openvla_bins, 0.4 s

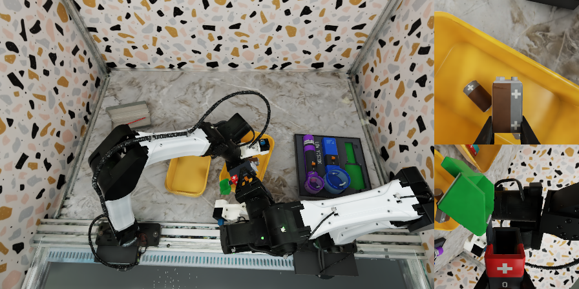R 76 77 642, -19 -67 72, -51 -56 -66, 27. L 95 63 841, 51 37 78, 15 85 -50, 26. Camera 842, -2 -50 -87

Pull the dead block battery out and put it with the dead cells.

128 128 128 128 128 128 36 128 128 128 128 128 128 33
